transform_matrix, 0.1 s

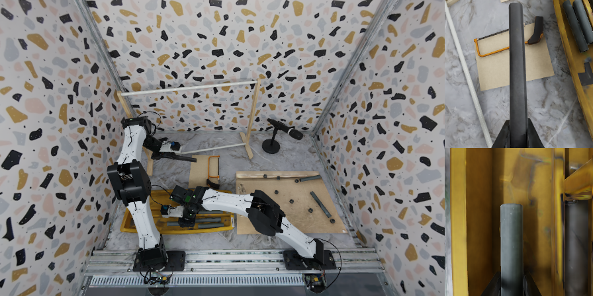R 146 229 33, -18 40 -90, 98 0 -19, 19. L 406 285 189, 6 -56 -82, -96 18 -20, 14. Camera -125 66 894, 64 -2 -77, -1 -100 1
right matrix: 0.074 0.982 -0.175 0.146 0.918 0.001 0.397 0.229 0.390 -0.190 -0.901 0.033; gripper: 0.019
left matrix: -0.256 -0.965 0.064 0.406 -0.806 0.177 -0.565 0.285 0.534 -0.196 -0.823 0.189; gripper: 0.014

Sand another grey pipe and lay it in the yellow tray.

right matrix: 0.069 0.976 -0.206 0.143 0.919 0.018 0.395 0.228 0.389 -0.216 -0.895 0.015; gripper: 0.000
left matrix: -0.256 -0.964 0.064 0.406 -0.806 0.177 -0.565 0.285 0.533 -0.197 -0.823 0.189; gripper: 0.000
